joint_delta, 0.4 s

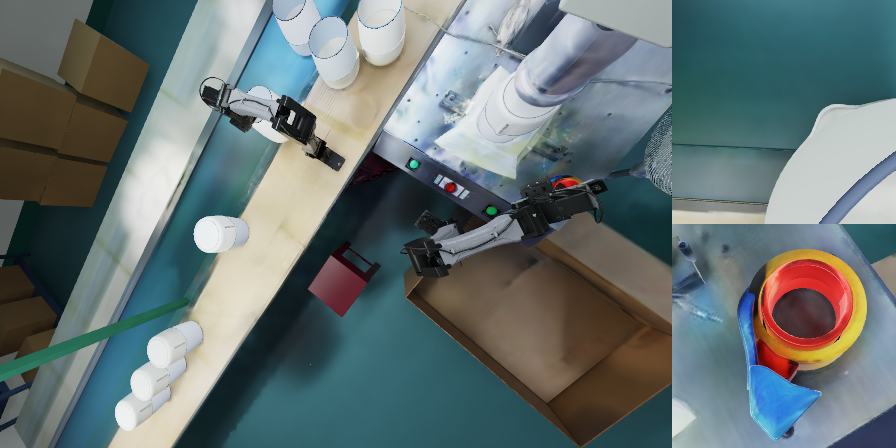R joints -31 57 52 -46 -1 -1, 244 -451 168, 55 -30 -78, -49 -87 -1, 80. L joints 102 73 70 -62 -1 12, -69 593 177, -12 40 -91, 99 3 -11, 10. Camera -49 -142 968, -18 22 -96, 55 -79 -28

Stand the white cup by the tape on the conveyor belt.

R500500500500500500501 L592587587537511475490
